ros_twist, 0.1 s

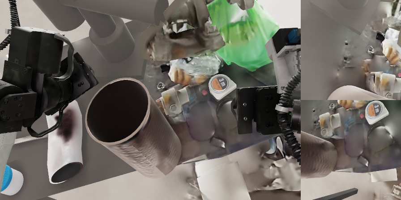R 271 -163 326, 45 48 -75, 29 -87 -39, 94. L 308 195 351, 60 21 -77, 51 -84 18, 67. Camera 19 -172 846, 42 34 -84, 16 -94 -30

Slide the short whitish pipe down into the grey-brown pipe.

right_twist: {linear: {x: 0.000, y: 0.000, z: 0.000}, angular: {x: 0.00, y: 0.00, z: 0.00}}
right_gripper: {position: 0.094}
left_twist: {linear: {x: -0.049, y: 0.064, z: -0.025}, angular: {x: 0.01, y: 0.08, z: -0.08}}
left_gripper: {position: 0.068}
